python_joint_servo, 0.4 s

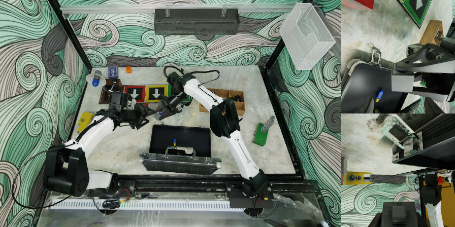R joints 35 146 134 -75 -57 96, 327 101 104, -45 70 -55, -85 -53 3, 32. L joints -11 76 48 -24 34 -56, 303 143 135, 36 -65 -66, 37 -55 75, 56. Camera -136 26 888, 52 2 -85, 1 -100 -2
right.servo_j([0.610, 2.554, 2.347, -1.302, -0.987, 1.668])
right.gripper.move(0.032)
left.servo_j([-0.199, 1.334, 0.830, -0.426, 0.594, -0.977])
left.gripper.move(0.056)

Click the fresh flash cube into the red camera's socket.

right.servo_j([0.603, 2.575, 2.354, -1.306, -1.002, 1.672])
right.gripper.move(0.016)
left.servo_j([-0.199, 1.334, 0.835, -0.430, 0.590, -0.982])
